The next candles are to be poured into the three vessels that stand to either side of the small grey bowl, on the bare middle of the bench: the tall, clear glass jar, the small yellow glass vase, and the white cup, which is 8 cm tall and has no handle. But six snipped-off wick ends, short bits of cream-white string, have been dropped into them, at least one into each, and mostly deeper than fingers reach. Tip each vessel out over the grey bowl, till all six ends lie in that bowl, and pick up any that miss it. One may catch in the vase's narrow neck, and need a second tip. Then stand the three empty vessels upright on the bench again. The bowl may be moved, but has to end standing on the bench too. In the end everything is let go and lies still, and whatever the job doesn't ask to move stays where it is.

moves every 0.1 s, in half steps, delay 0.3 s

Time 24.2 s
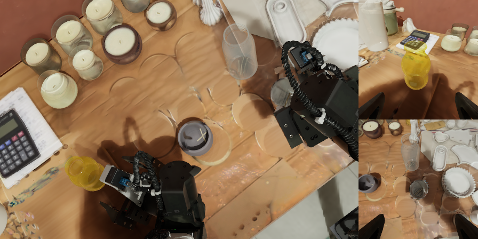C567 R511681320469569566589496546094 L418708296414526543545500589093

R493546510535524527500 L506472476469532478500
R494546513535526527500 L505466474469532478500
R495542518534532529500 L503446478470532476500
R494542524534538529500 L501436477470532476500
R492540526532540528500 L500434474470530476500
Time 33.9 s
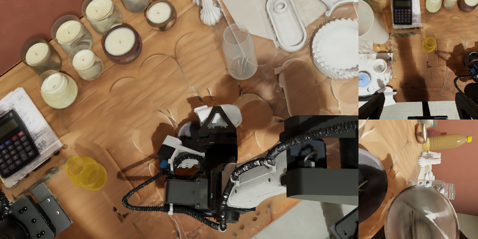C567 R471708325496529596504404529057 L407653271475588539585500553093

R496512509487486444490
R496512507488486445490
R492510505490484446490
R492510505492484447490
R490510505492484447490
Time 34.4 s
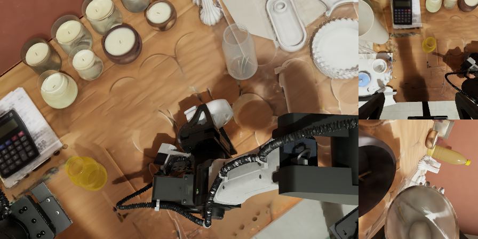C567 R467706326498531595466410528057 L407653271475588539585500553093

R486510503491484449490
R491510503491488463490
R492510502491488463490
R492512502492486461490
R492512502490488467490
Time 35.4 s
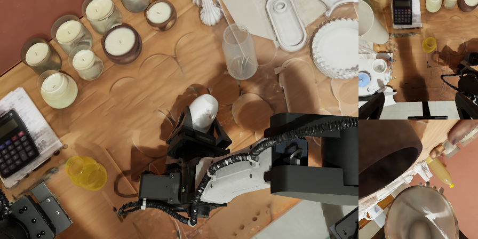C567 R463704327498531595423439518057 L407653271475588539585500553093

R500514500490498493490
R500514500491498496490
R500514500491498499490
R500514500491498499490
R501510498
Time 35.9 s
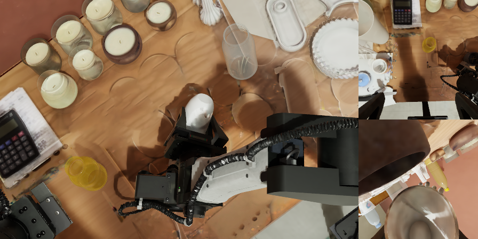C567 R461704327498532595416448516057 L407653271475588539585500553093

R502506501
hold
hold
R503500502
R503500502
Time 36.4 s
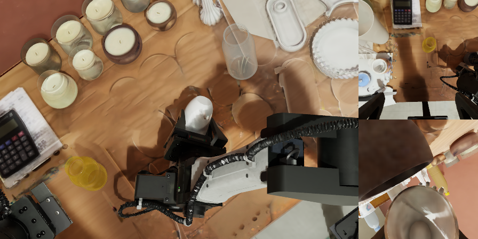C567 R461706326497536593415450517057 L407653271475588539585500553093

R504500501
R504500501
R504500501
R504500501
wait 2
R499496502
R499496502
R499496502
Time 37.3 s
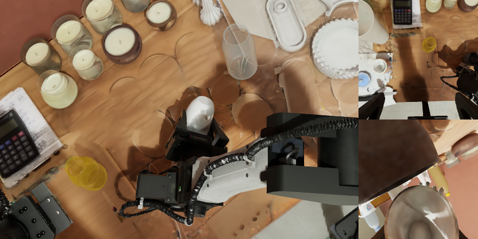C567 R462707326498536593415451517057 L407653271475588539585500553093

R498496499
R498496499
R498496499
R498496499
R498484499502506516490
R500472500501510527490
R498472499500526569490
R497472501500538605490
R497474501499548633490
R496474499499554648490
R496476499498558656490
R496476499499558659490
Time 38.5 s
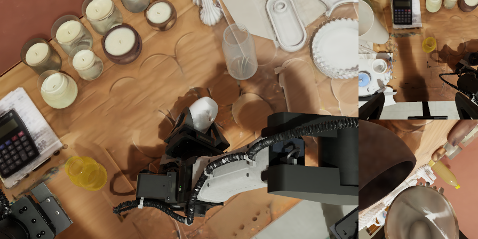C567 R462706326498536593431432525057 L407653271475588539585500553093

R494476501499558662490
R493476500498560664490
R522474510502550633490
R550472518504542600490
R553474518504528563490
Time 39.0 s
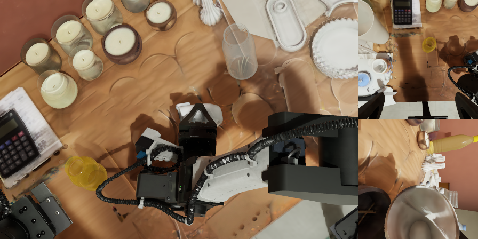C567 R462706326498536593529411535057 L407653271475588539585500553093

R560480522506524549490
R563486524508524546490
R558488521509520537490
R560486525510522540490
R562486526513522542490
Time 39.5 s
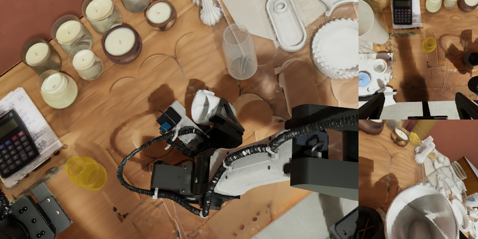C567 R472705329502536593575438523057 L407653271475588539585500553093

R552486522512520536490
R557488523514522538490
R557492526514524540490
R552492522514520533490
R557496523514524533490
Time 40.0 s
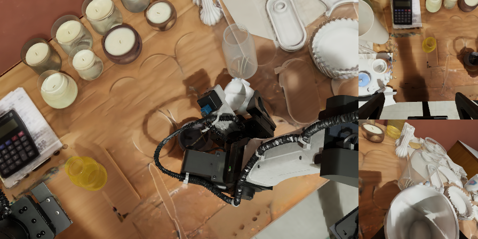C567 R485706333508535593587451511057 L407653271475588539585500553093

R558498524516526537490
R549498520515522531490
R555504522517524533490
R551506524519524534490
R546504521518522531490
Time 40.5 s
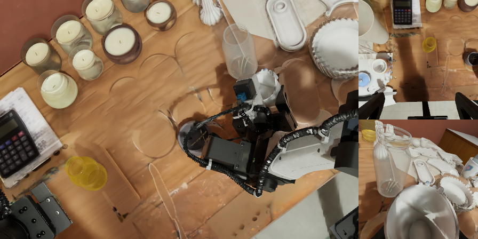C567 R498708337516532593595470494057 L407653271475588539585500553093

R538506518517520528490
R525506516517516525490
R526512515516516523490
R527516513513514516490
R518512509511510509490
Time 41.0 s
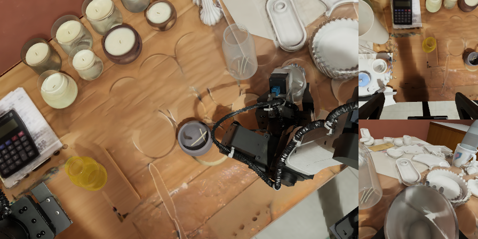C567 R509712341524530592597486479057 L407653271475588539585500553093

R512510508510508507490
R506510506508506505490
R508516505506506502490
R511516505506506502490
R509512504504506501490
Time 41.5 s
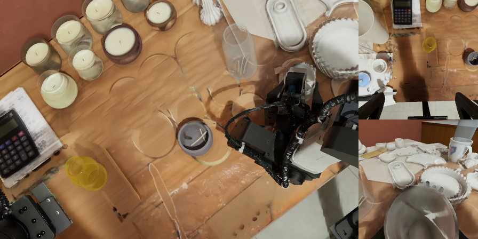C567 R513714342527528592596496473057 L407653271475588539585500553093

R508512503504504501490
R506512502506504499490
R506512502
R507508500
R506502502
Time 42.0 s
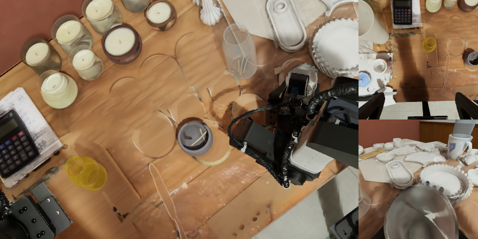C567 R514717343528527592596499471057 L407653271475588539585500553093

R507502500
R507502500
R507502500502502494490
R507502500
R506502499
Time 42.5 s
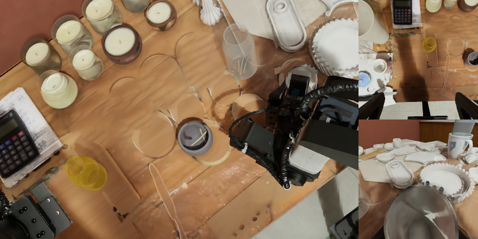C567 R514718343529526592595501470057 L407653271475588539585500553093

hold
hold
hold
hold
R498500499498500499538
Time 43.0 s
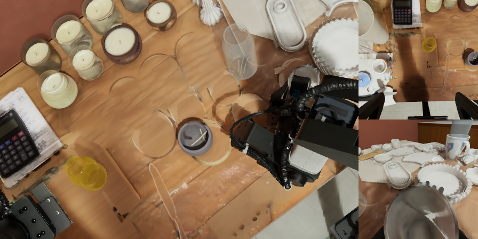C567 R515718343530525592595500469057 L407653271475588539585500553093

R498500499500500500538
R500500500500500500531
R497502501
hold
hold
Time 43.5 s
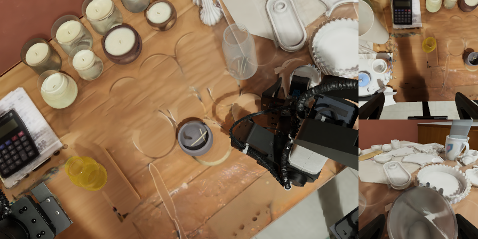C567 R515718343530524592595499469093 L407653271475588539585500553093

hold
R489498476494486501500
R484494451492474502500
R486484426489460502500
R493478416488454504500
R505472420486452503500
R514472423485452497500
R495456449491460492500
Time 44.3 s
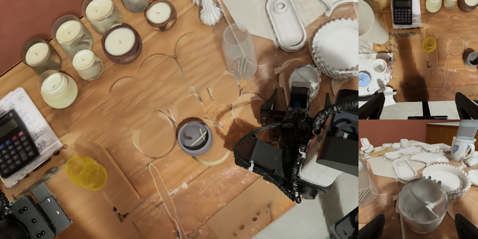C567 R513715336517525595598499482093 L407653271475588539585500553093

R472444470497468486500
R451460502499484480500
R429466521499494483500
R414472532501500491500
R409480544502504501500
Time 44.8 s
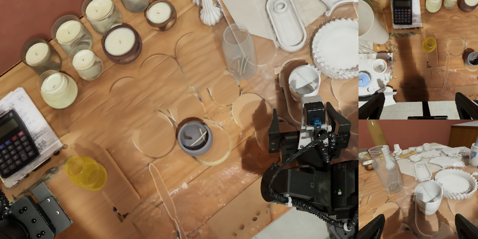C567 R510704325491525596600505508093 L407653271475588539585500553093

R405482550502504511500
R405482555505504518500
R409490555504502519500
R419498550504502519500
R430500545504500519500
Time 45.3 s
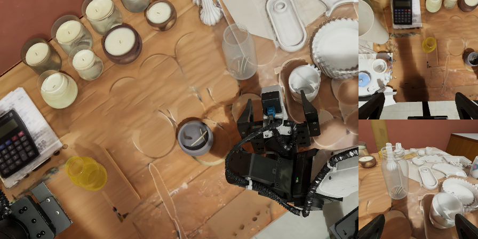C567 R498703332500525597599490503093 L407653271475588539585500553093

R439498539505498518500
R448494533505496518500
R455494528503496517500
R460496524503496517500
R464498522502496516500
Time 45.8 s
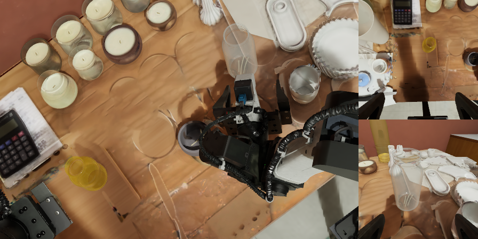C567 R489706340505522597600491497093 L407653271475588539585500553093

R468500520500494514500
R468500520501494513500
R468500520501494513500
R468500520501494513500
R470496514501494513500
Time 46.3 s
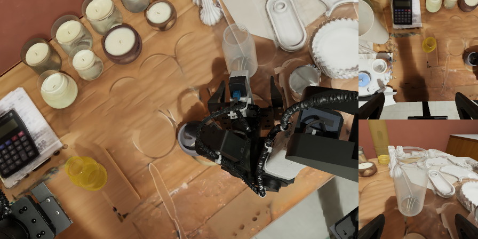C567 R487709344506520598600492495093 L407653271475588539585500553093

R472490510500494514500
R473490509500494514500
R474490507501494513500
R474490507500492512500
R476492508500494512500
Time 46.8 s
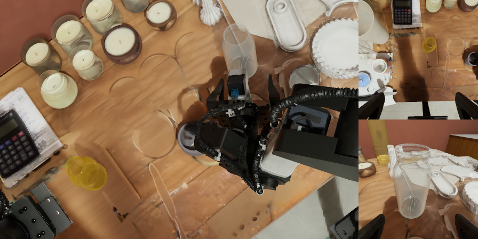C567 R486710346507520598600492494093 L407653271475588539585500553093

R480492506499494509500
R485496505500496507500
R493498503
hold
hold
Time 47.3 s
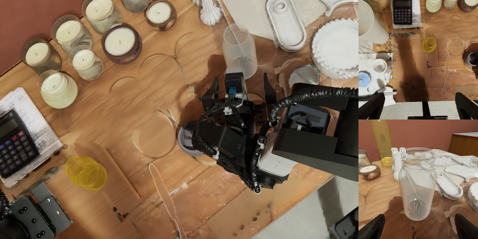C567 R483709346504520598600497496093 L407653271475588539585500553093

hold
hold
R501512527498508499500
R500522555497518498500
R498522554496518499500
R502522559497518498500
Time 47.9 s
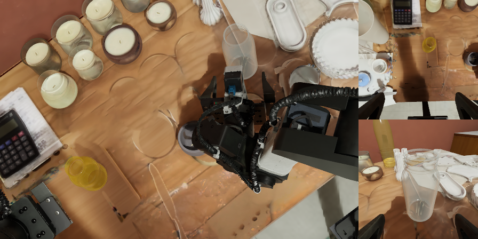C567 R483709347503520598600499497093 L407653271475588539585500553093

R510526561495518497500
R512526548496516495500
R511520534496512495500
R510514518499508494500
R506512513499506494500
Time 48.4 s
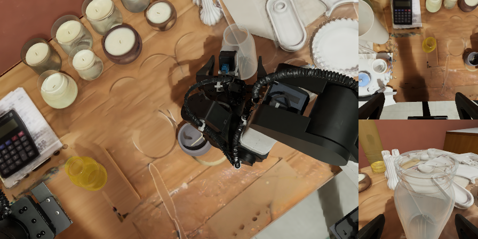C567 R482712360516520597599500484093 L407653271475588539585500553093

R505510510499504494500
R507504507501504496460
R505500503499502497460
R502500501501502498460
R500500500501502498460
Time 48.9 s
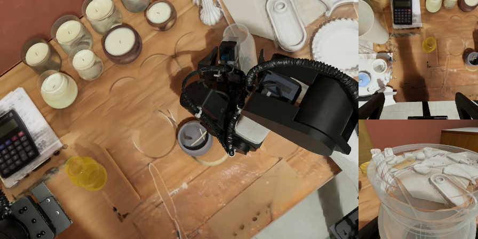C567 R483714365520520596598499480084 L407653271475588539585500553093

R503500499501502498460
R503500499501502498460
R502484494494504498490
R502468489488504500490
R502456463474502500490
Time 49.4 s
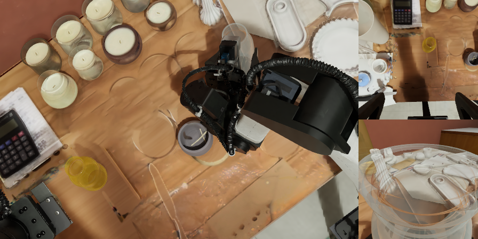C567 R483714365520520596598498479066 L407653271475588539585500553093

R504444438461500501490
R504442417455498504490
R503452400453496503490
R520476418463498498490
R530492414462498492490
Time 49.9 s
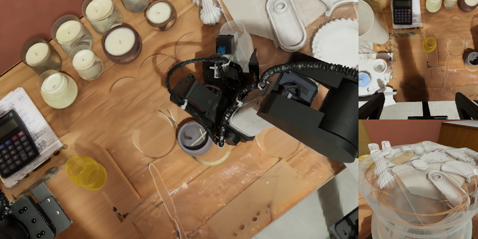C567 R483712363522530593598494479066 L407653271475588539585500553093

R530490410461496491490
R522476426471498498490
R513464422473494501490
R514466423476494501490
R517470423475494498490
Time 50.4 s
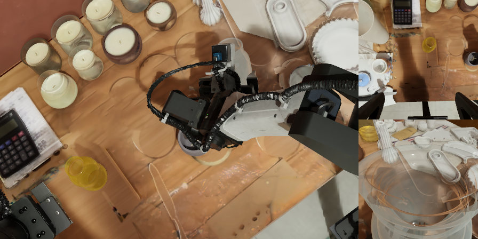C567 R482710349518553582598488486066 L407653271475588539585500553093

R515472429478494497490
R517472442482494498490
R519472453488496500490
R518470462491496499490
R517470466493498500490
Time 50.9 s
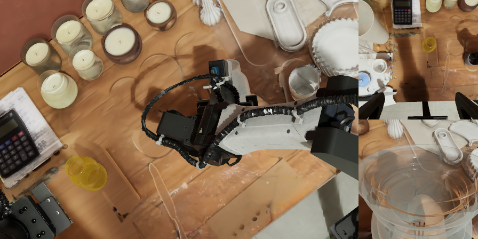C567 R480710335513568572599486495066 L407653271475588539585500553093

R520470470496498499490
R519470472496498499490
R517468473
R519470474497498501490
R519470479
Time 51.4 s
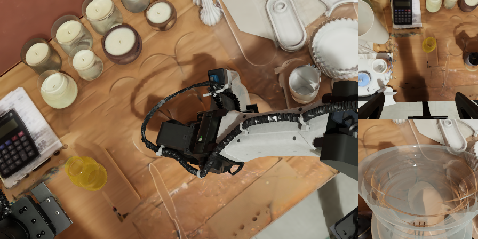C567 R480711328511574566599485501066 L407653271475588539585500553093

R520468484
R521470490
R523470491
R522470493
R522470493
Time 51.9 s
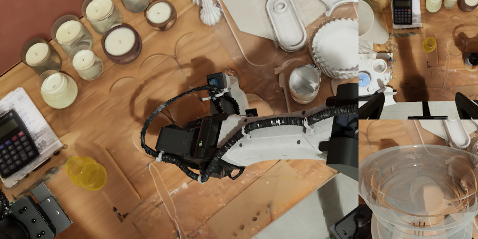C567 R480711325509576565599485503066 L407653271475588539585500553093

R520474494
R517484497
R514494500502502494490
R509500501502500494490
R505500503
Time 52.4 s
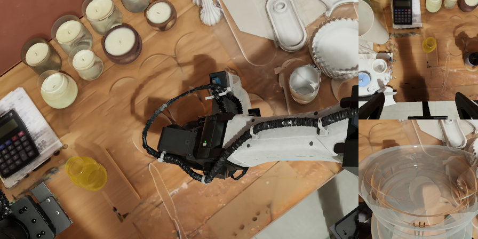C567 R481707324508576565599487503066 L407653271475588539585500553093

hold
hold
hold
hold
hold
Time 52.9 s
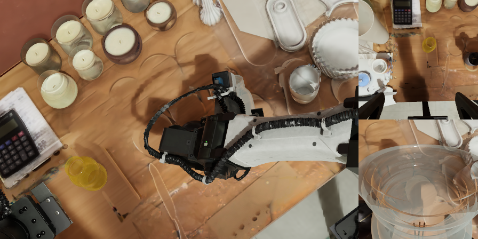C567 R482707324510576564599485502066 L407653271475588539585500553093

hold
hold
R500502500496470473490
R498502499492440447490
R498502499490416424490
R498502499488404413490
